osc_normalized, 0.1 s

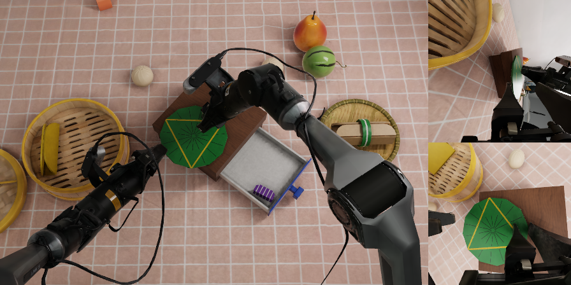R 430 9 95, 20 39 -90, 74 -66 -12, 25. L 328 125 113, 71 -55 -45, 20 -45 87, 50. Camera 16 7 941, 38 0 -93, -5 -100 -2

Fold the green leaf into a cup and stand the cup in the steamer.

[0.003, 0.001, 0.003, 0.000, 0.000, 0.000, 0.51, 0.000, 0.000, 0.000, 0.000, 0.000, 0.000, 0.00]
